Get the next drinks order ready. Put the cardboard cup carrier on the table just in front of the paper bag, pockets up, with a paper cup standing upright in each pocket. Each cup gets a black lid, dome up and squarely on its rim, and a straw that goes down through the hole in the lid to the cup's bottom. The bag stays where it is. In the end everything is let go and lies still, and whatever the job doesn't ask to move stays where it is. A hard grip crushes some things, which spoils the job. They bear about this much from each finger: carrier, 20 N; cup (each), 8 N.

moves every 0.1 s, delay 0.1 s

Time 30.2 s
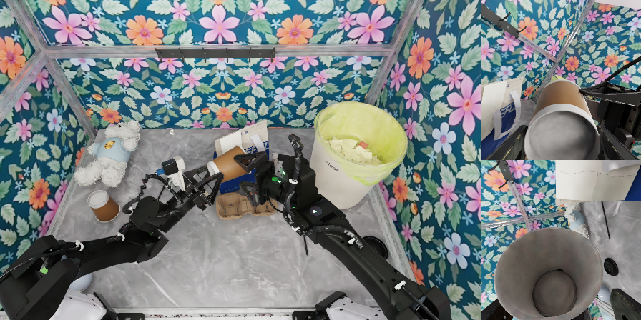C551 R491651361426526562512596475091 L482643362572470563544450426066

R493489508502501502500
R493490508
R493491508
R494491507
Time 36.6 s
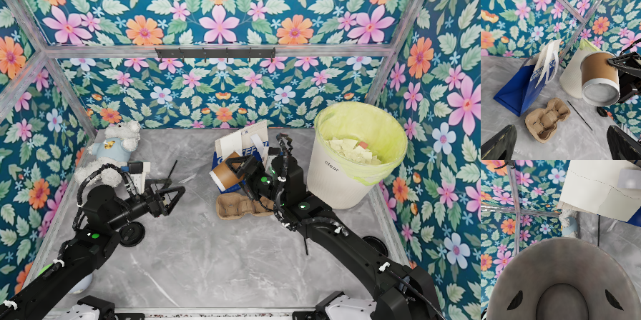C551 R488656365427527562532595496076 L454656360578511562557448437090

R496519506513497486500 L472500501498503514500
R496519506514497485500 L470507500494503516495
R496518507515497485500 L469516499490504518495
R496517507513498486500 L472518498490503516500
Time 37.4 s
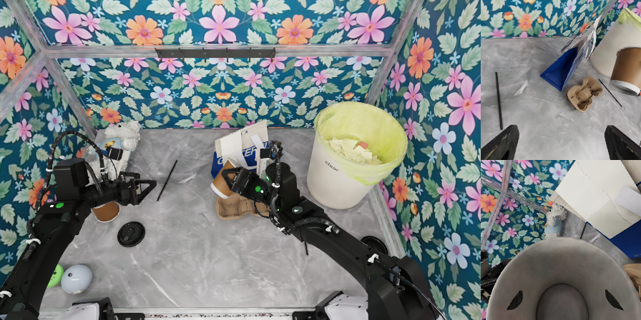C551 R488666367429531564555581522076 L432661367567542561574460445086

R497519508515498485500 L469520491487505518500
R497517507513498487500 L471517493488503516500
R497518507514498486500 L468519492488503518500
R497518507515497485500 L466520490486503519500
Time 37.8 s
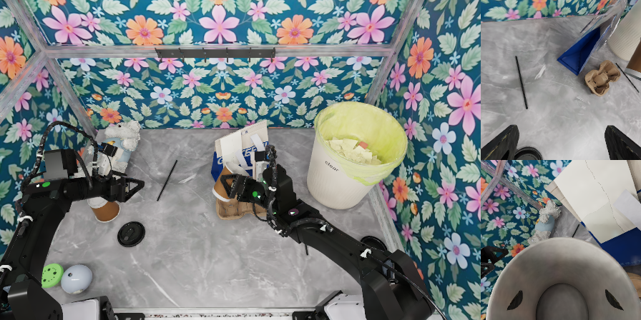C551 R488671368431532565563570532076 L423665369562556555578466448086

R497516506513498486500 L469515492488503517500
R497518507514498485500 L466516492487503518500
R497518507515498485500 L464518490485503519500
R498517507513498487500 L468515490487502517500
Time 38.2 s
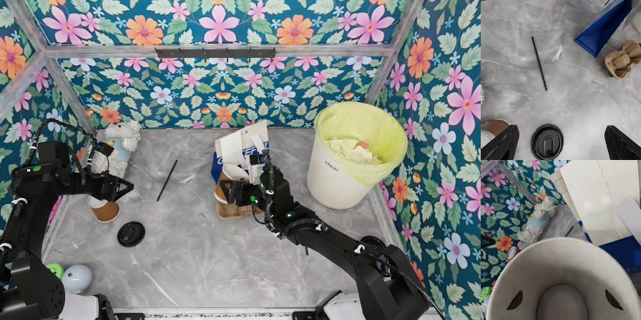C551 R488675369433533566571555545076 L412671370550572547583475450086

R498518507513498486500 L465516490486502518500
R498517507515498485500 L463516489485502519500
R497515506513498487500 L466512492487502516500
R497518506513498486500 L463513491486502517500
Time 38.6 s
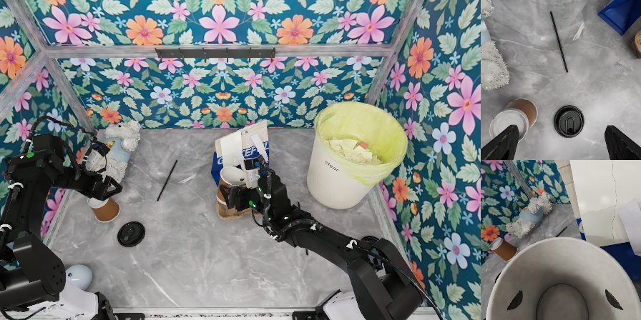C551 R488680370435533568575539553076 L401676371537584539586484452086

R497518506515498485500 L461514490484502518500
R497516506513498487500 L466511491486502516500
R498518505513498487500 L466513491485502516500
R498516506512498488500 L469514490485502515500
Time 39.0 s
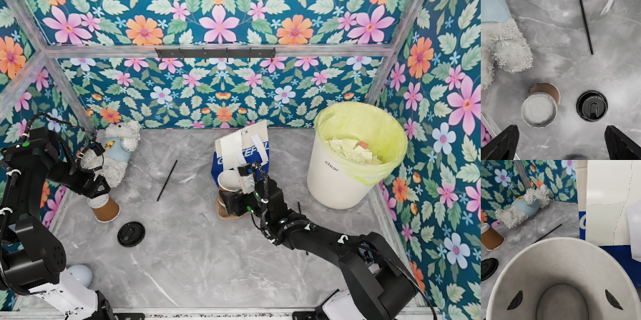C551 R488685371436534570577521560076 L389681372523593529588493453086

R497516505511498490500 L471512491487502513500
R497518504508499492500 L478514491489501510500
R497519504507499494500 L484514491491501508500
R498517503505500495500 L490511493493501505500
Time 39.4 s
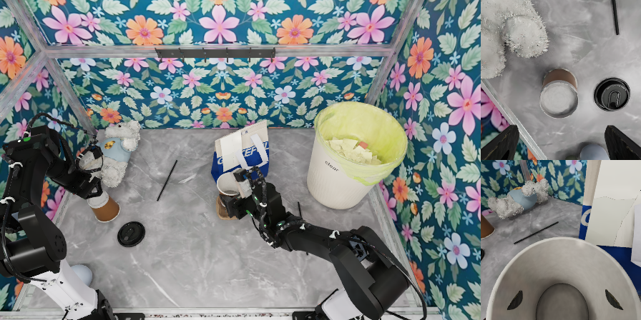C551 R488689372437533571576508564076 L381686372512597520588499452086

R497515503504500497500 L495511494494501503500
R498512503 L498511495496501502500
R497512503 L501512495496501501500
R498512502 L503512494496501500500
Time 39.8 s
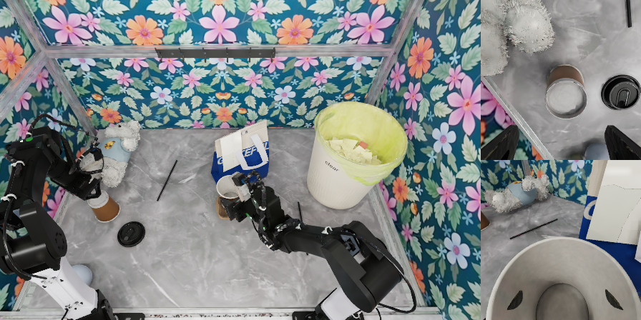C551 R488693373438532571576503565076 L379689373509598518588501452086

R498512502 L504512494496501500500
R498512502 L504513494496501500500
R498512502 L504512493495501499500
R498511501 L503510493495500499500
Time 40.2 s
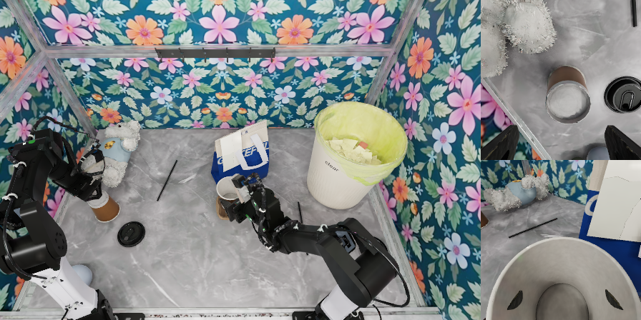C551 R488695373437532571576503565076 L379691373508598519588502452086

R499509501 L503508493496500500500
R499508501 L504507492496501500500
R499508501 L504506491495501499500
R499508501 L504504491495500499500
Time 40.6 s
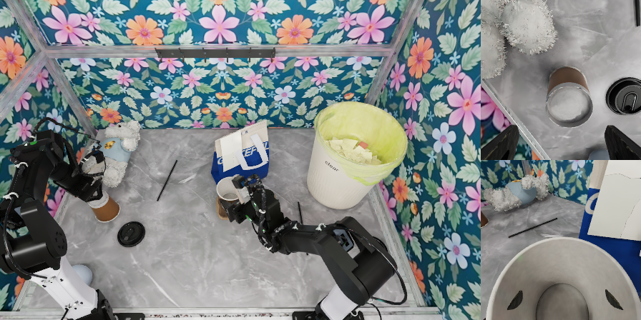C551 R488695373437531571576503565076 L379693374508598519588502452086

R499509501 L504503491496500499500
R499508501 L504503492496500499500
R499504500 L503503493496500500500
L502502494
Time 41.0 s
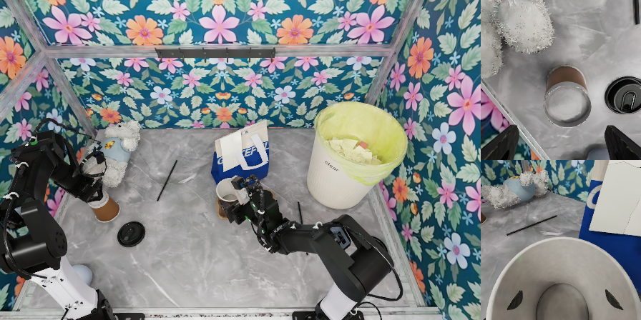C551 R488697373438532571576502565076 L379693373508598518587501451086

L501501496
L500501498
hold
hold
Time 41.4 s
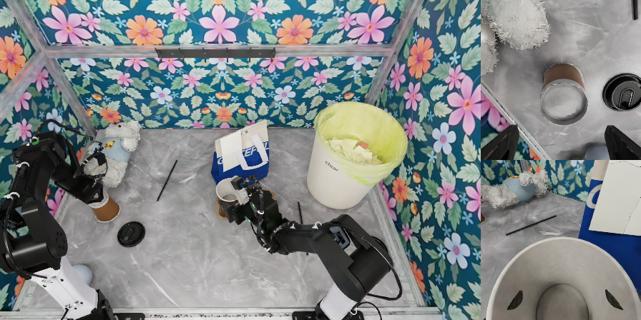C551 R488698373438532572576502564076 L380693372508599515587500451086

hold
R500501501501500501500
R499502502503500501500
R500507502
R500510502
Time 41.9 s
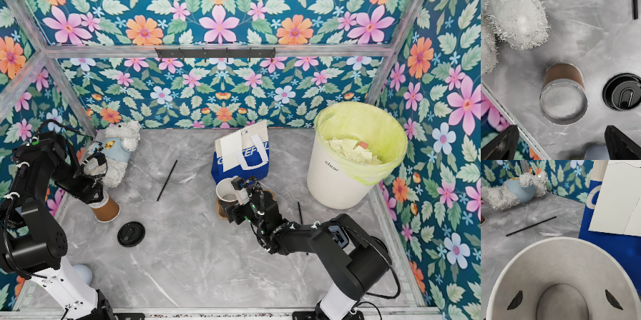C551 R488698373438531572576502564076 L380693372508599515587500451086

R500507501502500499500
R500505501
R500504501
R500506501501500499500
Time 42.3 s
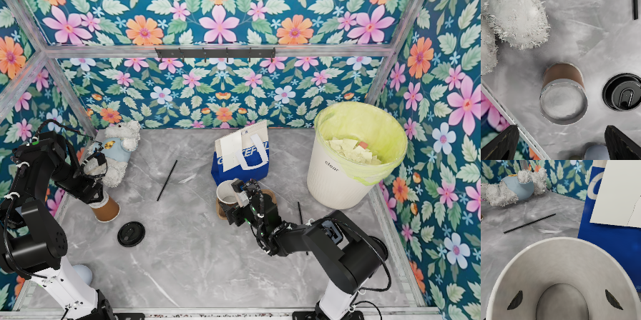C551 R488701373438531573577502564076 L380693372508599515587500451086

R500508500
R500507500500500498500
R500505500
R500504500
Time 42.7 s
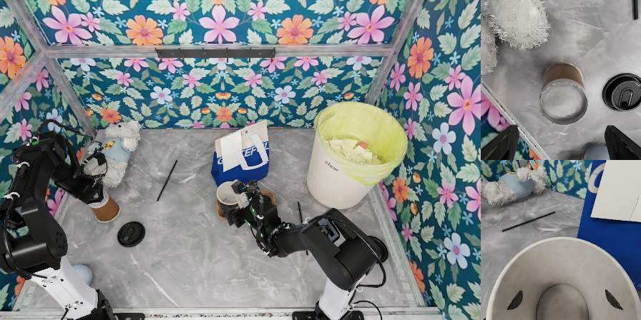C551 R488703373439531573577502564076 L380693372508599515587500451086

R500502500
R500503500
R500502500
R500502500
R500502500
R500502500
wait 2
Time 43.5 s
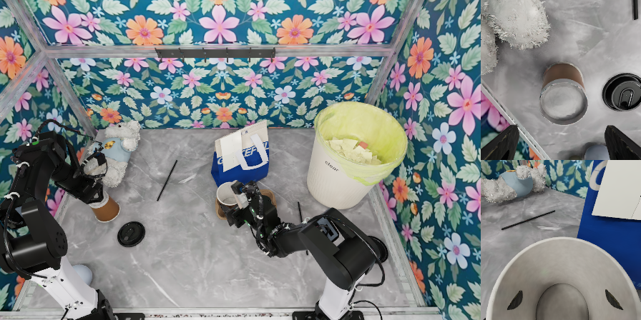C551 R488703373439532573577501564076 L380693372508599515587500451086

hold
hold
R500500500500500500514
R500500500500500500514
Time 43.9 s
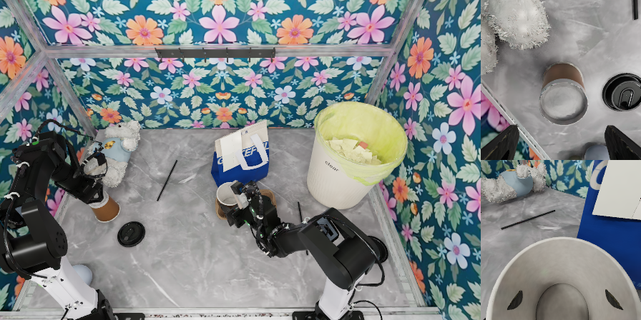C551 R488704373439532573577501564079 L380693372508599515587500451086

R500500500500500500508
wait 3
R502500498 L500504503501500500500
R504500496 L500508506503500500500
R508500492499500500500 L501515508
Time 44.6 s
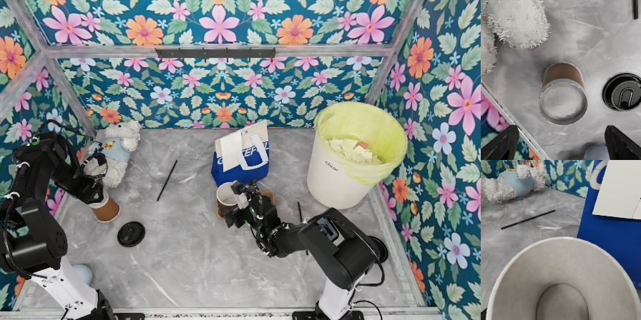C551 R488704373439532573577501564089 L380694372508599515587500451086

R511497489498500500500 L501519510503500500500
R514490485498499500500 L501519511503500500500
R516484483498499500500 L501520510503500500500
R516482481494499501500 L501516508
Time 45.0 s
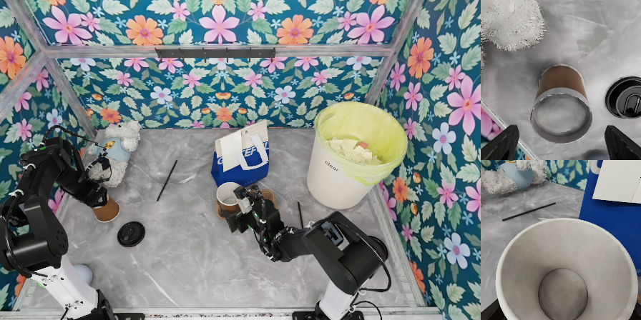C551 R491705369440535572577501564089 L380701372509599513587499451086

R515484479489500502500 L501512507503500500500
R512477483485501506500 L501507507
R510471486482503511500 L501505506502500500500
R507481491484502509500 L501503504
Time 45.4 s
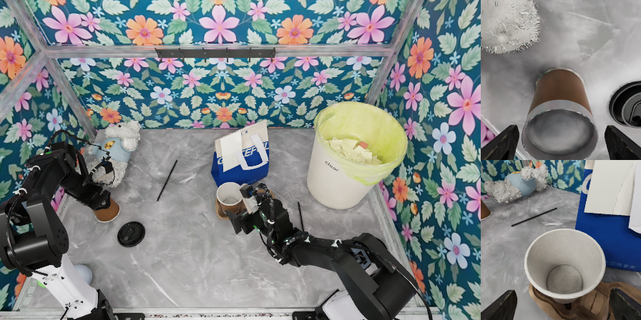C551 R494697364439535571577504564089 L381705372509599513587499451086

R504474496485503512500 L501501504
R502469498484503514500 L500500504
R502469498486503513500 L500499504
R502462498484503514500 L500499504
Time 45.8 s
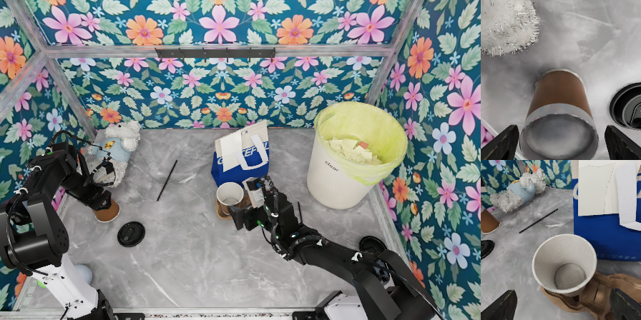C551 R496689363438538569578522558089 L381706372509599513587499451086

R502465497479503514500 L500499504
R503465497475503515500 L500499503
R503463496473503515500 L500499503
R504466494471503515500
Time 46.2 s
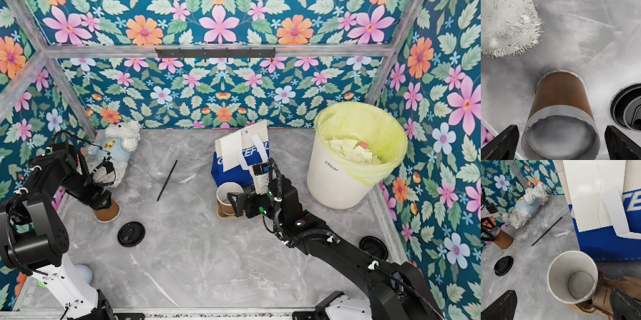C551 R496680364436540566577538551089 L381706373509599514587499451086

R504467492470503515500
R504468491470503515500
R504470491469503514500
R503472492468503514500 L500499500500500499495
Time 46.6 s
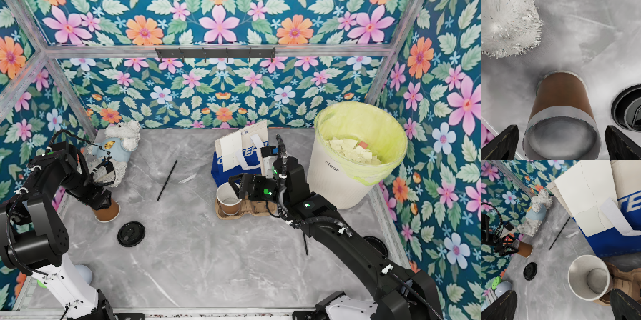C551 R496666365433544559571562534089 L381706373509599514587499451086

R503473491468503514500 L500499500500500499495
R503474489468503515500 L500499500500500499495
R502474486469503515500 L501499501500501500495
R501475484469503515500 L501498500500501500495
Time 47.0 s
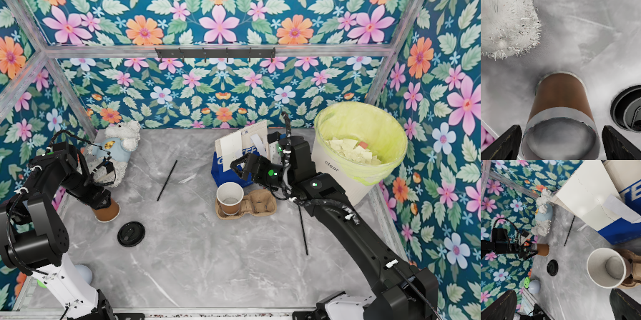C551 R497655365429549551563577513089 L381706373509599514587499451079

R500474483470503516500 L500498500500501500495
R500474483470504516500 L499498500500500500495
R500473483470504517500 L500498501501500500495
R498475484472504516500 L500498501501500500495
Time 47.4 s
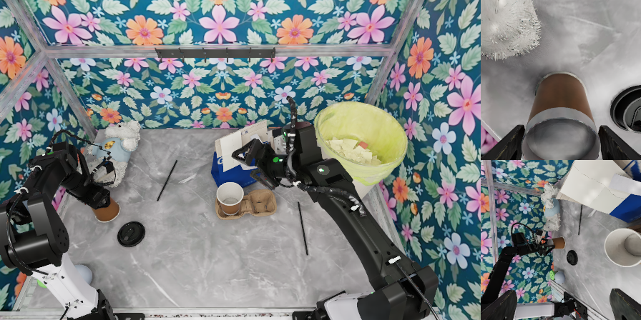C551 R496648363425550543552585493089 L381706373510598515587499451073

R497477486474504515500 L500499501500500500495
R492485489479503512500 L500499500500500500495
R489490492483502509500
R492493493488501506500
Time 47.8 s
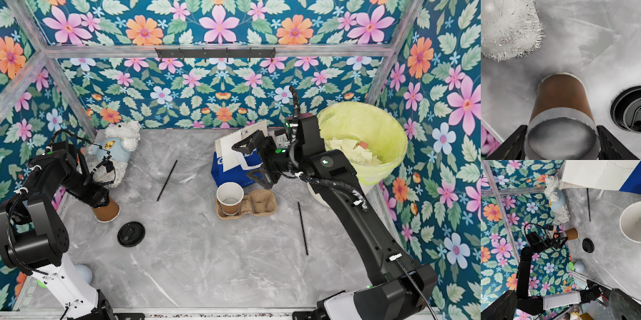C551 R494641360420548537539587470089 L381706374510598515587499451066

R491494495492500504500
R492494495496499503500
R491495496497499503500
R493495498
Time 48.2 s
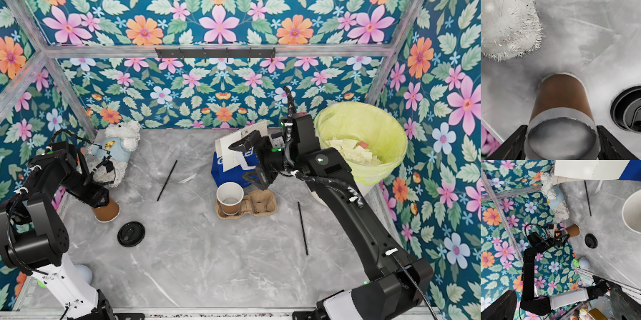C551 R491642360420549534536585462089 L381706374510598515587499451066

R493495500
R493496501
R494496500
R495496500
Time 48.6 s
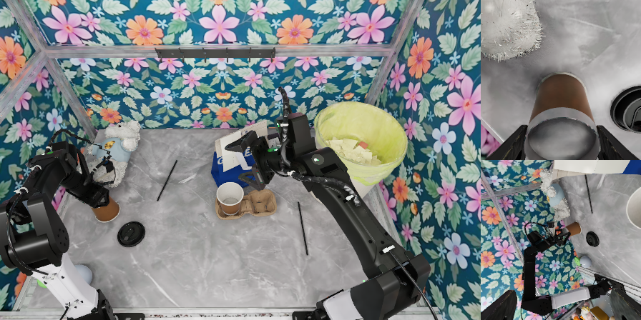C551 R489643360419548532536585462089 L381706374510598515587499451066

R498496500
R499496500
R500497500
R500497500
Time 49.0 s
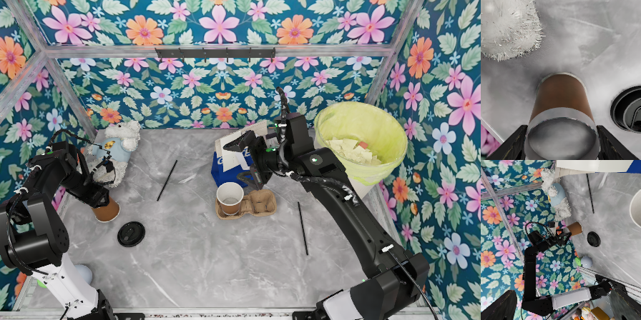C551 R488642360419548533535586462089 L381706374510598515587499451066

R500497499
R500497499
R500497499
R500497499
R500497499
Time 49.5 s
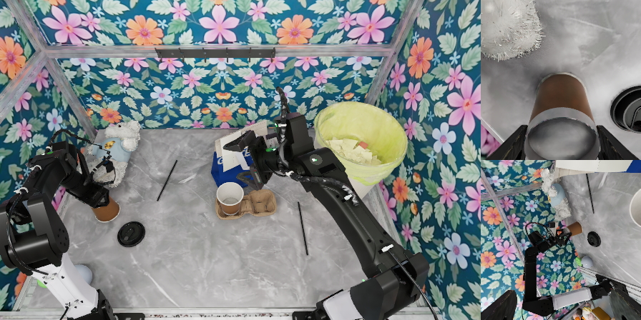C551 R488642360419548533535585461089 L381706374510598515587499451066

R500497499
R500497499
R500497499
R500497499
R500497499 L502493500501500499500
R500497499 L503485501
R500497499 L513473501504501494500
R500498499 L521462502508501491500
L534456501513501486500
L545452500518501483500
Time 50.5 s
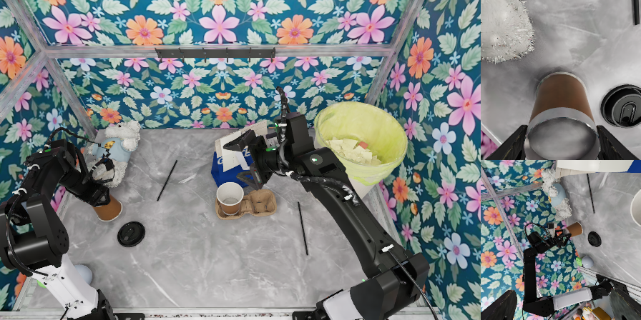C551 R488642360419548533535586461089 L385701373515597516587495451066

L550456498519500482500
L550465496518500481500
L540474500515499484500
L537475502516499485500
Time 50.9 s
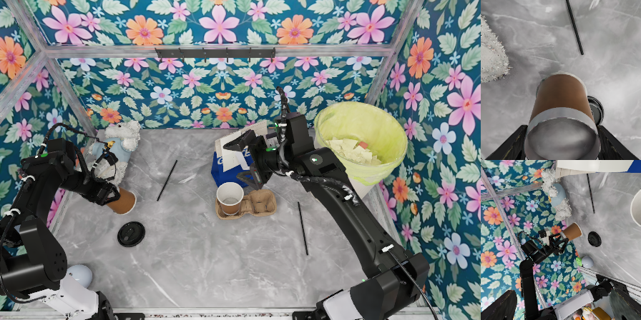C551 R488642360419548533535586461089 L399689370531590530585488448066

L538473503518498485500
L532475503517498488500
L533471505518498488500
L535470507519497487500
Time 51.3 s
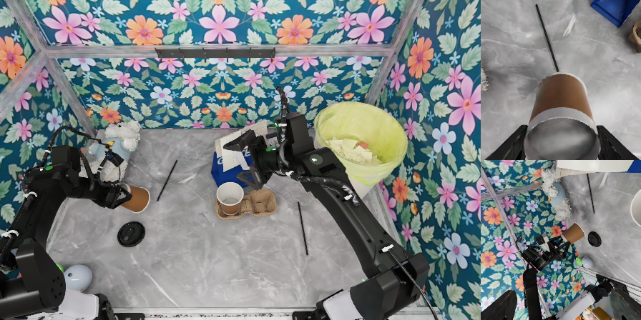C551 R488642360419548533535586461089 L411683368542581540583484447066

L529475506517497488500
L532472506518497487500
L533468508520497486500
L530470508518497488500
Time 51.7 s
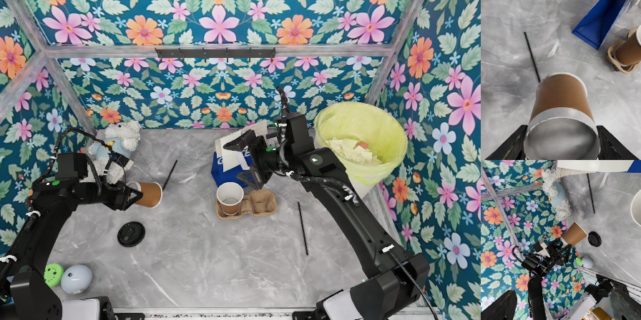C551 R488642360419548533534586462089 L421678367549571550582481446066

L533466509520498486500
L533464510521497485500
L529468509520497487500
L531463509521496486500
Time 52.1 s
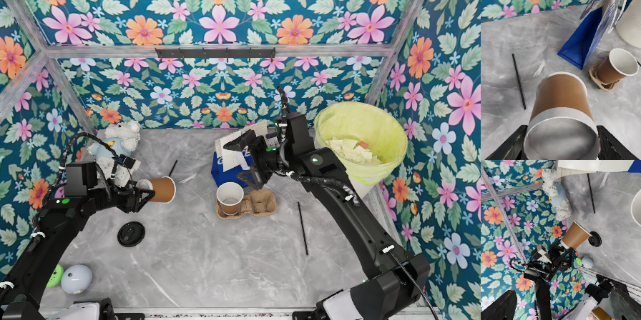C551 R488642360418548533534586462089 L432673365557557559580478444066

L532459511523495485500
L526462511521493486500
L526459511522493485500
L526455512524491484500
